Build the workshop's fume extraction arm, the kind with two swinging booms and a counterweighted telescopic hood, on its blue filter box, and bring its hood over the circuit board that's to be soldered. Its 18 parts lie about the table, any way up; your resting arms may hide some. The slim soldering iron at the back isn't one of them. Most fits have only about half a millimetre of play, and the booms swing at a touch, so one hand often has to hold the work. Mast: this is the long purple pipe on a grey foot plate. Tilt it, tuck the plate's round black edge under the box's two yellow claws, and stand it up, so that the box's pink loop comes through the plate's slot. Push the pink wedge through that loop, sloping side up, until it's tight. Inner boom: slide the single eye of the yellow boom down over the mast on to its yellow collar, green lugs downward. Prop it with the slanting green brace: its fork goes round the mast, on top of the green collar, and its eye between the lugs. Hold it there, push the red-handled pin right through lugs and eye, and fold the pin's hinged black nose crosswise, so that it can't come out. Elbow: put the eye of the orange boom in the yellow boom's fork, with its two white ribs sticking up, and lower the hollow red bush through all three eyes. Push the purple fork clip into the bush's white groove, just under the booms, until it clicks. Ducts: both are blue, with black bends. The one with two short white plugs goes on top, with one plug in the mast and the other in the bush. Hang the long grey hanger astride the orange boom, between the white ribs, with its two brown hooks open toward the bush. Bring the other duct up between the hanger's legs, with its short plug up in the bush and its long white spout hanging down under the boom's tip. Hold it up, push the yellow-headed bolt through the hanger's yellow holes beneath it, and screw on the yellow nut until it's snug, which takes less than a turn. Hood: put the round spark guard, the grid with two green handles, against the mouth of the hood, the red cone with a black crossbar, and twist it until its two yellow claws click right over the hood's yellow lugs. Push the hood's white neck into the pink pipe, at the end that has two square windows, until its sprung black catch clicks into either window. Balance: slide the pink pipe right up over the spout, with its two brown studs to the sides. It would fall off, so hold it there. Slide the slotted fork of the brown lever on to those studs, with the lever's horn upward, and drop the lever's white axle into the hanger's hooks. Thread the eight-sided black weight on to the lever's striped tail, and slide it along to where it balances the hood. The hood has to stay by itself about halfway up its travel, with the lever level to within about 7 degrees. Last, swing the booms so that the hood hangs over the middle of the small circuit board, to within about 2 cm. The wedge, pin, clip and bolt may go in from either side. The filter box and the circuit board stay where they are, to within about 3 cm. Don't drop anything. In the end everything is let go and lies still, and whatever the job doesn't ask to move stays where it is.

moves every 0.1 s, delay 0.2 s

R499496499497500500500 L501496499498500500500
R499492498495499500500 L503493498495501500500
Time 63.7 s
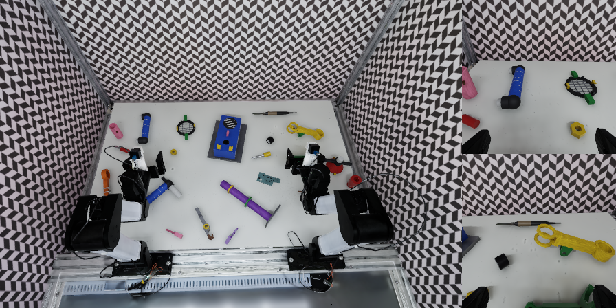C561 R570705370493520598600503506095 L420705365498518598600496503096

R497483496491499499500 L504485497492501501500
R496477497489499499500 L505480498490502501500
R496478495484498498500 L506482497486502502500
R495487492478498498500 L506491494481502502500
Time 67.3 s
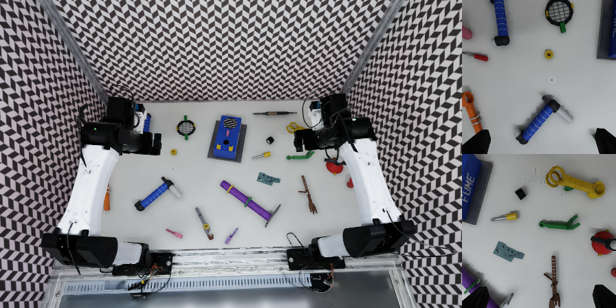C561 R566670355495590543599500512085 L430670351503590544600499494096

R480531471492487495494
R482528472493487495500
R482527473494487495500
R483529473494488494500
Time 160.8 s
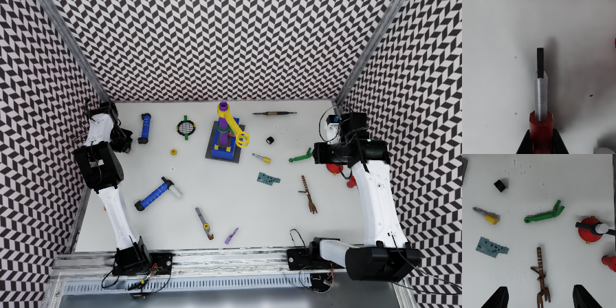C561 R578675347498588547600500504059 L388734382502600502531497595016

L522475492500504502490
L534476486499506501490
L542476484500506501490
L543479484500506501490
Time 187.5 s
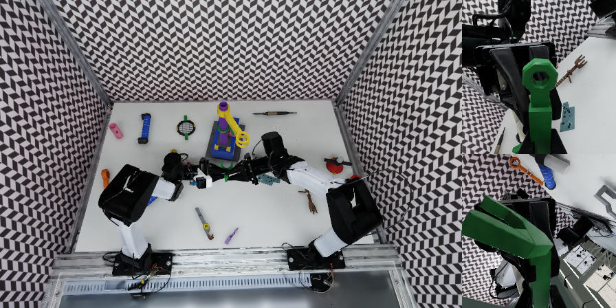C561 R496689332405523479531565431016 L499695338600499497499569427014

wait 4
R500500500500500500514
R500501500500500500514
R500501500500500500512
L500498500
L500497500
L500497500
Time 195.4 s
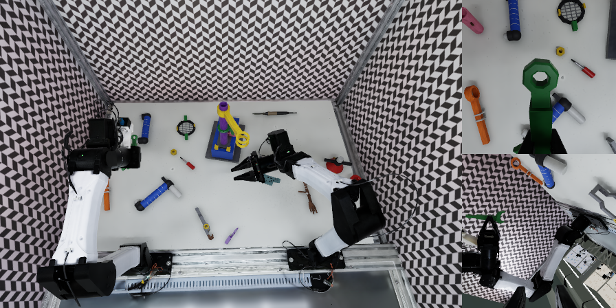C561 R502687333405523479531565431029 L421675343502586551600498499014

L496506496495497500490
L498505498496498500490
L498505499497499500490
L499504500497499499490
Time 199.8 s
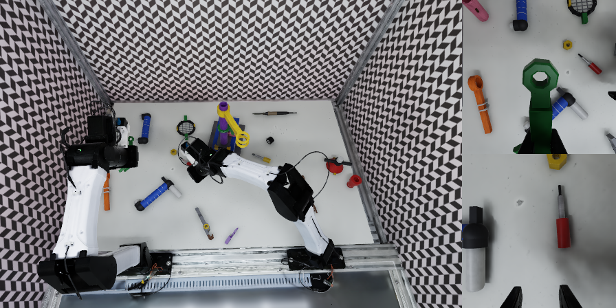C561 R463719351455586525567515572035 L419676342500589546600498504014

R503508512504498495500
R501506510504498495500
R502505509504498496500
R502506509504498495500
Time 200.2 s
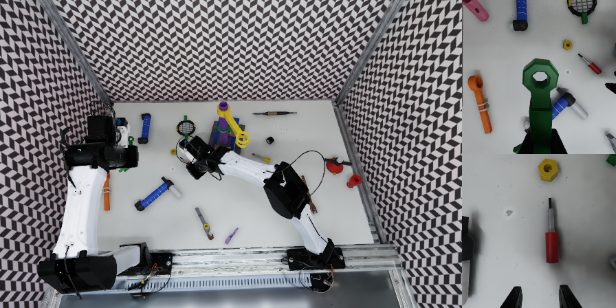C561 R463721355456585529566509575035 L419676342500589546600498504014

R502506509503499495500
R502506507502499496500
R504506503501500497500
R506506500500500497500
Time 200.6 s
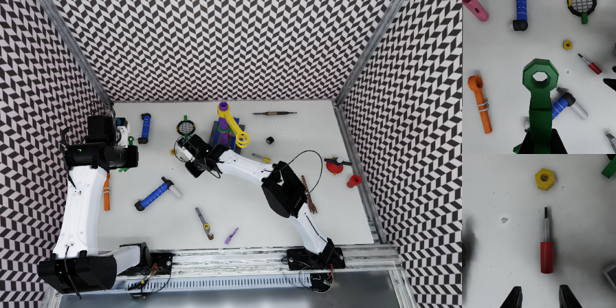C561 R461721358457585531565505576035 L419676342500589546600498504014

R505506500500500497500
R505506499500500497500
R505506499
R505506499
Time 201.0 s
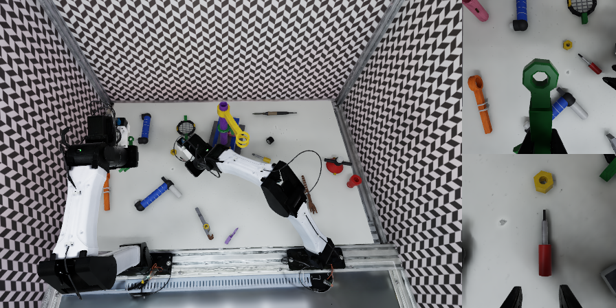C561 R461721359457585532564504576035 L419676342500589546600498504014

R504506499
R504505498
R503505498
R502505498
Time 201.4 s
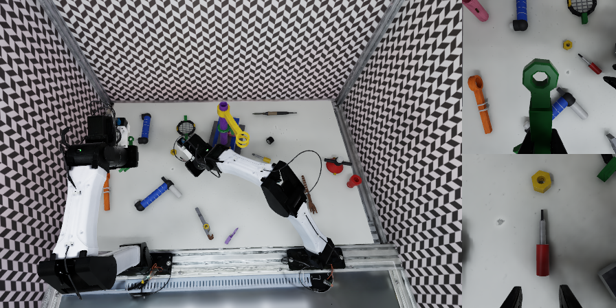C561 R462721359458585532565503576035 L419676342500589546600498504014

R502504498
R501504499
R501502499
hold
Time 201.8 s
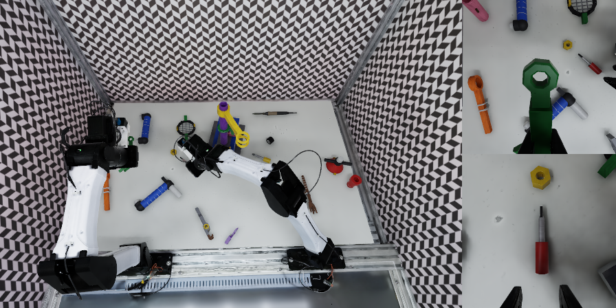C561 R463722359459586532565502576035 L419676342500589546600498504014

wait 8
R496506505
R493513508
R490517510
R489512510
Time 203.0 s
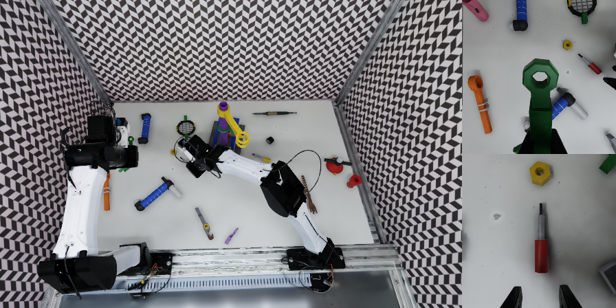C561 R463723359460586531565502576035 L419676342500589546600498504014

R487503511502500502500
R485496512503500504500
R485495512504500504500
R488499509503500503500
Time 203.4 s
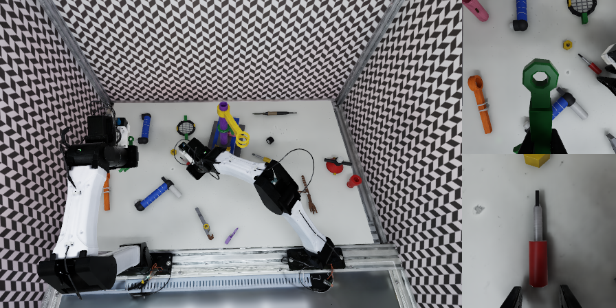C561 R462731360463588529565502576035 L419676342500589546600498504014

R490500508502500502500
R489500508502500503500
R489499509503500503500
R489499508503500503500
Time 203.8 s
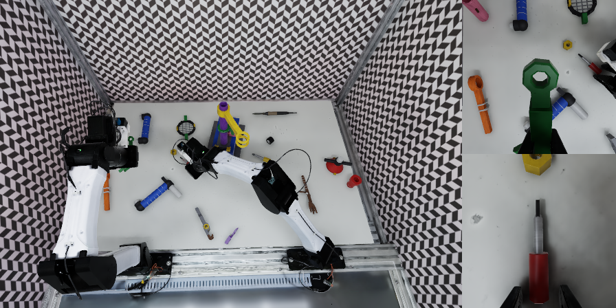C561 R461732361462588530565502576035 L419676342500589546600498504014

R490499508502500503500
R492499506502500502500
R493499505
R494499504
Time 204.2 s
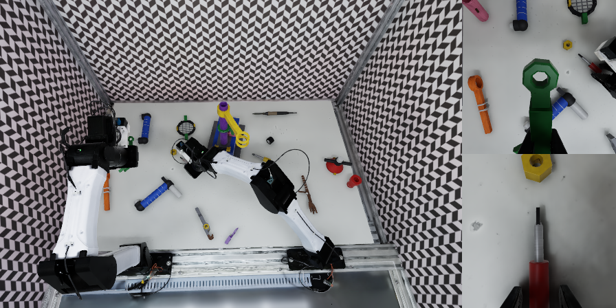C561 R460732362461587531565502576035 L419676342500589546600498504014

R494499504
R494499504
R495499504
R496499502
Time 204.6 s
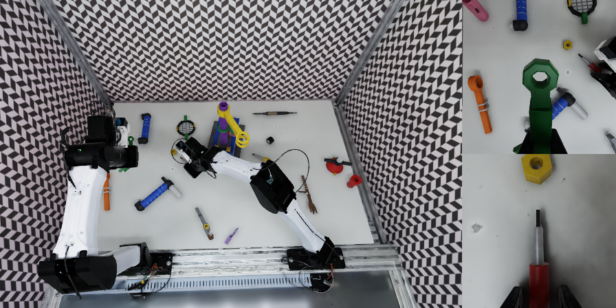C561 R459732362461587531565502576035 L419676342500589546600498504014

R498499501
hold
hold
R499499500500500501465
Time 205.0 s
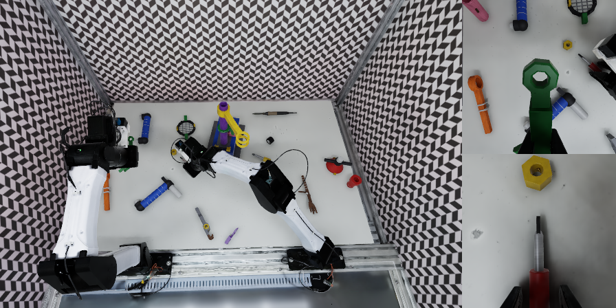C561 R458732363460586531565502576035 L419676342500589546600498504014

R499499500500500501465
R499499500500500500486
R499499499500500500486
R500499500500500500486
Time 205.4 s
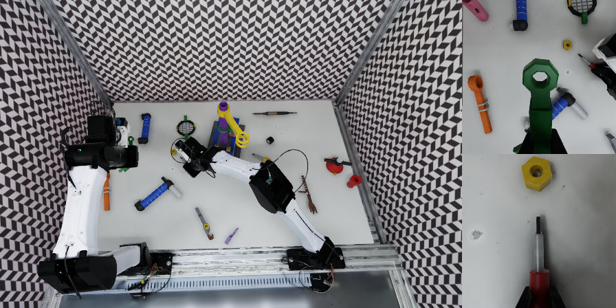C561 R458732363460586532565502576015 L419676342500589546600498504014

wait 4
R500492499
R500485499
R505472494501499500490
R510460488503499501490
R521445478506497501490
R530428471510496502490
R519435479510496504490
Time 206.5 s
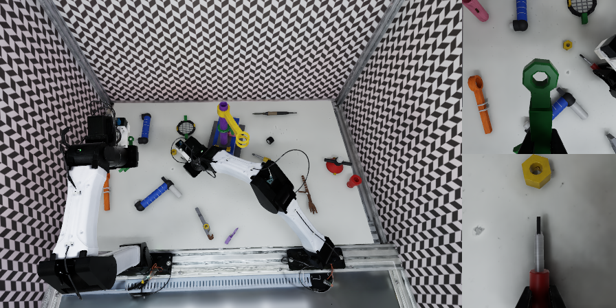C561 R460730362462587531565502576015 L419676342500589546600498504014

R518435479512495505490
R522443477513494504490
R538447467512492500490
R540438467515490501490
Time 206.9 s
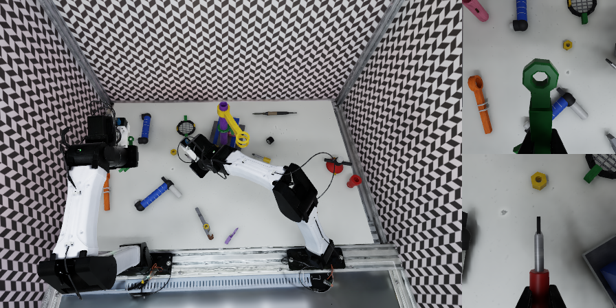C561 R469713355458583536563497578015 L419676342500589546600498504014

R543433472517487502490
R548438473518486500490
R548454479516485497490
R546468484513485495490
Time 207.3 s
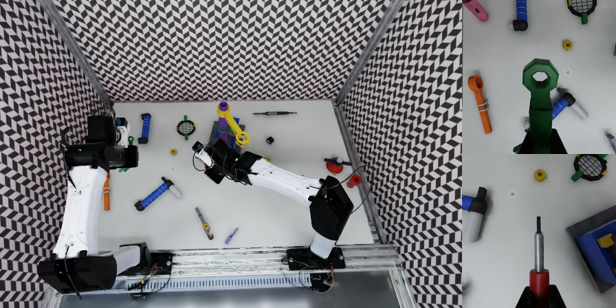C561 R482697345454579542555488583015 L419676342500589546600498504014

R546479487511486492490
R533490488507488493490
R533493487505486492490
R537494488505484491490
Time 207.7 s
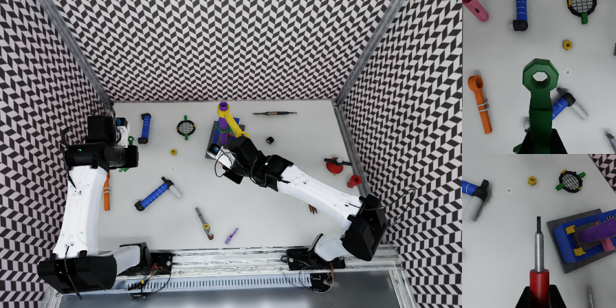C561 R496685343451573548545474586015 L419676342500589546600498504014

R541495488505484490490
R544496489505482489490
R543498490504479488490
R536502491502480489490
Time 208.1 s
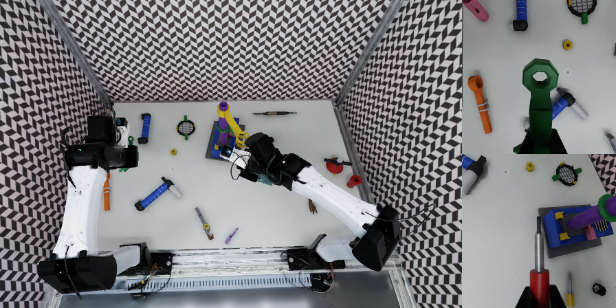C561 R508683343453575547533465588015 L419676342500589546600498504014

R534503494500477489490
R533500497499474489490
R524496497499478493490
R518492505500476496490
